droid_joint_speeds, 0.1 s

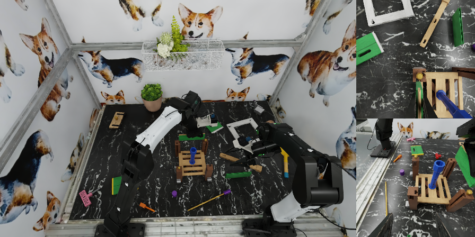R joints -2 90 63 -77 -65 -106, 238 -162 184, -7 90 -43, 100 8 0, 59. L joints -36 128 129 -70 24 48, 368 -52 175, 1 -51 -86, -100 -3 1, 8. Camera -130 61 891, 64 -1 -76, -3 -100 -1

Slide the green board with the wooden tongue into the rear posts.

[0.00, 0.00, 0.00, 0.00, 0.00, 0.00, 0.37, -0.01, -0.04, -0.20, 0.14, 0.00, -0.01, 1.00]
